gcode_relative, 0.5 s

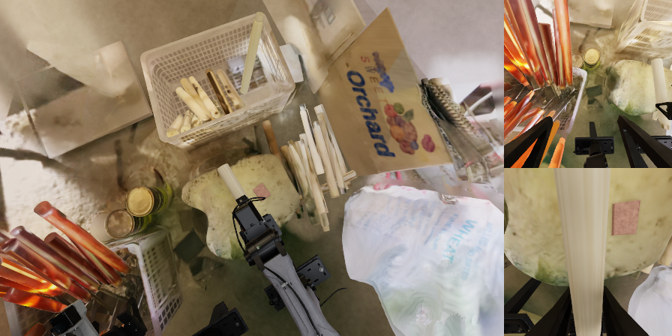R 227 -152 281, 4 0 -100, -3 -100 0, 39. L 271 201 517, 46 -1 -89, -1 -100 1, 92. Camera 345 -199 1118, 6 -4 -100, -53 -85 0

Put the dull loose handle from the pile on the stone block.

T1 G91 G1 X-1.0 Y17.7 Z-36.6 A-0.2 B0.2 C-0.4 S29.4
